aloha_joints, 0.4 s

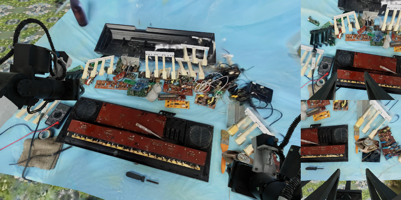R joints -15 75 72 -64 -7 -12, 288 -284 197, 39 3 -92, -2 -100 -4, 59. L joints 10 93 86 -52 2 -2, 406 292 209, 52 5 -85, 18 -98 5, 60. Camera 183 -49 682, 47 13 -87, 26 -97 0
[0.167, 1.624, 1.507, -0.906, 0.041, -0.036, 0.64, -0.254, 1.316, 1.250, -1.122, -0.125, -0.205, 0.63]

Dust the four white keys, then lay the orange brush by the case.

[0.142, 1.783, 1.534, -0.686, -0.013, -0.140, 0.54, -0.273, 1.344, 1.117, -0.951, -0.117, -0.236, 0.53]
